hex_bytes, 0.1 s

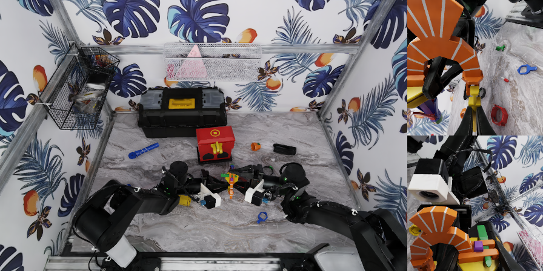R 91 661 355, -98 -3 18, 12 -83 54, 41. L 75 731 360, 99 13 8, -7 82 -57, 6. Camera 900, 0 78 63, 100 0 0

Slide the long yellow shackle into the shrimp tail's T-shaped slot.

800800800800800800FFF7F98067FE7F77FB7FCFFF
